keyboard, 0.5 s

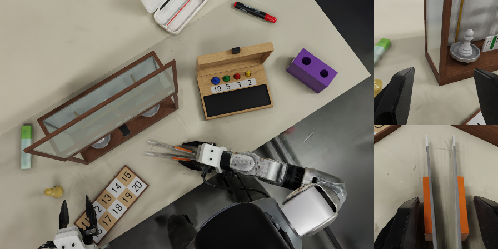R -5 944 91, -92 36 19, 20 0 98, 41. L -247 821 -30, -21 21 95, 98 -1 21, 46. Camera 952, 0 98 18, 100 0 0

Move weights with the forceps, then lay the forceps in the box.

R> x18
